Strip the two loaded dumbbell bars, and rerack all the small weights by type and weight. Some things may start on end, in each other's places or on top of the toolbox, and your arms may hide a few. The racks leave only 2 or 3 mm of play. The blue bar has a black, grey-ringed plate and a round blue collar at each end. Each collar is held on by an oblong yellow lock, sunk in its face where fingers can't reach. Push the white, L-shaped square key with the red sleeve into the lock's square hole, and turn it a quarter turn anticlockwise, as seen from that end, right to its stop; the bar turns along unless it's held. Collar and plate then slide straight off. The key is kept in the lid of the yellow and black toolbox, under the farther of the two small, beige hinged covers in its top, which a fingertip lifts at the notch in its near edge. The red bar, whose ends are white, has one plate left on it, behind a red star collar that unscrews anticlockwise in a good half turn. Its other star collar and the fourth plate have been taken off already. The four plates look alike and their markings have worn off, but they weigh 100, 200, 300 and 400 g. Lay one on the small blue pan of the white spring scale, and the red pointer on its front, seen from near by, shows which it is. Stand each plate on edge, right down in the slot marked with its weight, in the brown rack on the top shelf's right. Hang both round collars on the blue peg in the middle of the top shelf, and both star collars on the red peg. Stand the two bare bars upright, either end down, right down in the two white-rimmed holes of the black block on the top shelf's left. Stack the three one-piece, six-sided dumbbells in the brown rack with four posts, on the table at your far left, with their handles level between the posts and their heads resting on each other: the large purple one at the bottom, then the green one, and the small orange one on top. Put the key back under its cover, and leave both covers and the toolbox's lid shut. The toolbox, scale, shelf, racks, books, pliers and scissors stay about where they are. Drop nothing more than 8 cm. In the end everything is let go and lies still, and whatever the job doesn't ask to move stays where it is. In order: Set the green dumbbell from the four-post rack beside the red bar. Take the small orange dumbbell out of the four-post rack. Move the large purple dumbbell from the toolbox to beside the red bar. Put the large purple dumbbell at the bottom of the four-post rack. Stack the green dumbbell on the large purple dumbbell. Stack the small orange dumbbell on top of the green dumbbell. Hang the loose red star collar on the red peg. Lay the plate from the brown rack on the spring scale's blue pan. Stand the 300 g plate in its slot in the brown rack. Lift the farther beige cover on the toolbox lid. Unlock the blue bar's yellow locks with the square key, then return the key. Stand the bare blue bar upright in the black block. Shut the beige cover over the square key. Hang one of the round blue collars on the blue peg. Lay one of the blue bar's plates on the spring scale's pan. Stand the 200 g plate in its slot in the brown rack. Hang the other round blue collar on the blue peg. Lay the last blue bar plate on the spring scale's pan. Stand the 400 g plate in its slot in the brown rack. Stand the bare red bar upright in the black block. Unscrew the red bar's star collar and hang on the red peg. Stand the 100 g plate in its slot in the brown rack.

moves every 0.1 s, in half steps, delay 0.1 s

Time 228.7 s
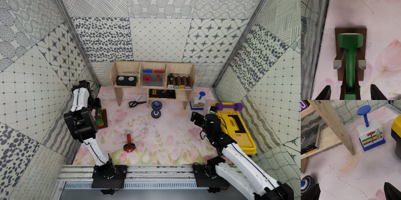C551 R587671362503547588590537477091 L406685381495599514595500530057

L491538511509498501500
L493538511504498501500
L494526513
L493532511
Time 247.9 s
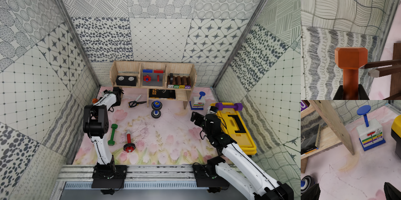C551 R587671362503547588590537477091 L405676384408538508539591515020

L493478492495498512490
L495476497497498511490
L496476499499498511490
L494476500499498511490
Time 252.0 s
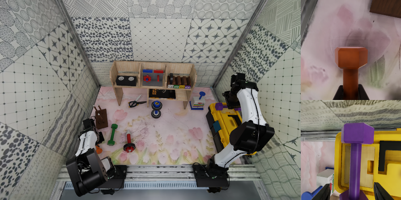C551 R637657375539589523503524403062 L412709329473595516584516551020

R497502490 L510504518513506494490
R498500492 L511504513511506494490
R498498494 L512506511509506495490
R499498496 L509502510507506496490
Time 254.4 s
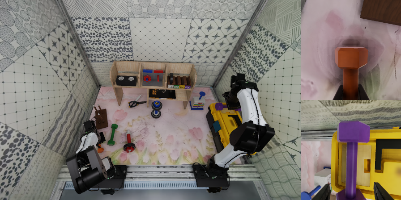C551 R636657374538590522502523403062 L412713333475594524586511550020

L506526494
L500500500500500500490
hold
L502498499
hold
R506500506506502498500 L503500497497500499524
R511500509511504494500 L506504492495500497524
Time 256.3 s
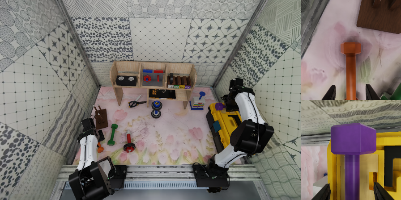C551 R640666376540588524498527404062 L414701332473592528587511549043

R505518503496500499460 L504506492493496498500
R505514503496500499460 L503510491492496496500
R505512503497500499477 L503512489492496496500
R505512503497500499481 L503512489492496496500
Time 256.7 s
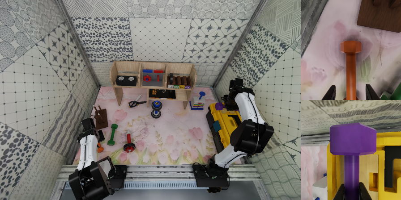C551 R640666376540588524498527404020 L414702332473592528586511549043

R505512503497500499481 L503510491492496496500
R505512503497500499481 L503510491492496496500
R505512503 L503510491492496496500
R505512503 L503508491493496498500
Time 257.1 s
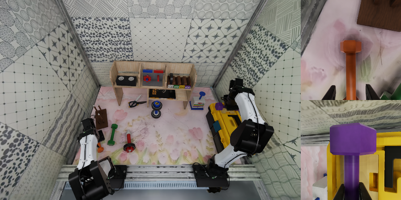C551 R640666376540588524498527404020 L414702331474593526586510549043

R505512503 L502506493
R505512503 L501502496
R505512503
R505512503
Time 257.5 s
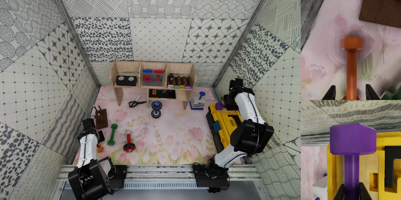C551 R640666376540588524498527404020 L415703330474594524586511551043

R505512503
R505512503
R505512503
R503500497494500500490
R501490489490500501490
R498460488488498502490
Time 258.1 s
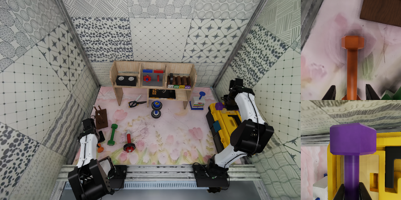C551 R640666376540588524498527404020 L415703330474594523585511551043

R497432484487498504490
R470396478498486501490
R445368474510476497490
R405392453510458499490
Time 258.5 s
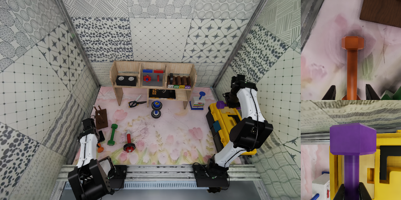C551 R640660375538591519500521402020 L415703330474594523585511551043

R370412437508442499490
R352432432509432501490
R353450436509430501490
R358474458511426501490
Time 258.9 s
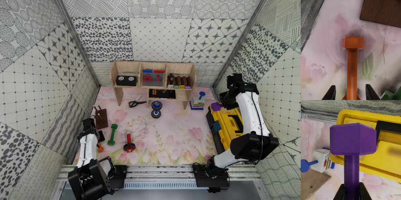C551 R620650367530590530527522406020 L414703330474594523585511551043

R360492476515424501490
R355512488515422501490
R353520501520422504490
R351524506523420505490
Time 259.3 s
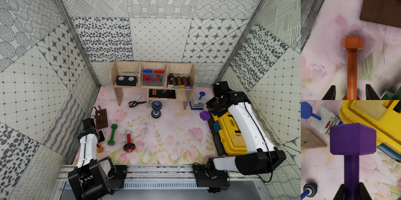C551 R597655359515592537561520424020 L414703330474594523585511551043

R351524508523422507490
R346530510520422508490
R342536513518424509490
R339536510518424511490
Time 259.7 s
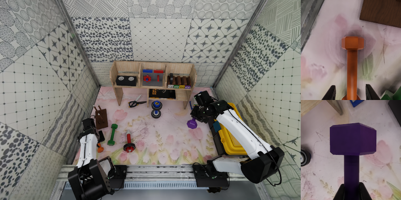C551 R575668356499592538587520455020 L414703330474594523585511551043

R337538509517426513490
R334536506518428515490
R331532504518430517490
R329530503518432517490
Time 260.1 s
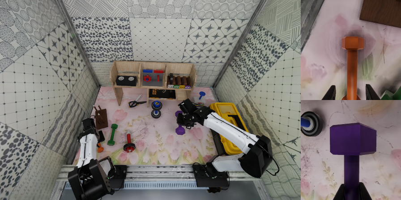C551 R550682352482593533598520495020 L414703330474594523585511551043

R328530501516434518490
R324524502518438522490
R318514504518440524490
R320512504517444526490
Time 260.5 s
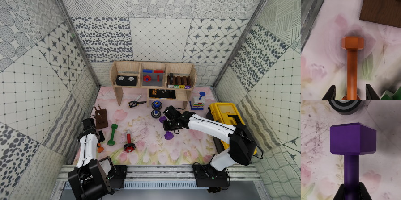C551 R531693348474593526595520523020 L414703330474594523585511551043

R320508504517448526490
R363520505512462523490
R406536501507474516490
R441524507507486515490
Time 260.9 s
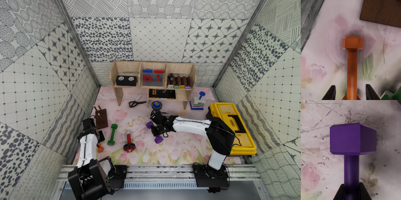C551 R512707345467593519587522545020 L414703330474594523585511551043

R457514510507492516490
R461492509507494516490
R466488505504494513490
R471486501504494511490
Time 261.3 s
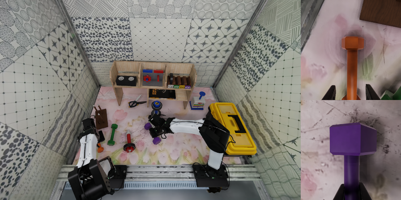C551 R510711347465591520586523546020 L414703330474594523585511551043

R473486500503494510490
R475486500501494510490
R475486500501496510490
R475486500501496510490
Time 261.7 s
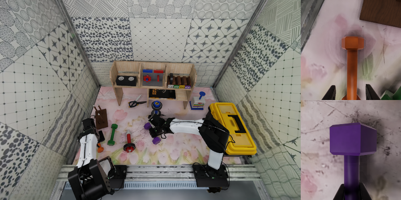C551 R510711347464591521585523547020 L414703330474594523585511551043

R477486499501496508490
R482484502502498506490
R487486504502498506490
R490486508
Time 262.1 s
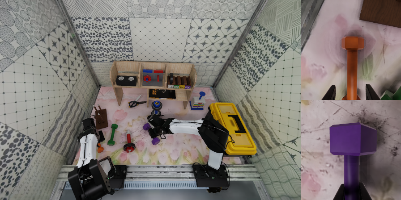C551 R508711346462591519584525548020 L414703330474594523585511551043

R492486509
R494488508
R496492508
R499494504
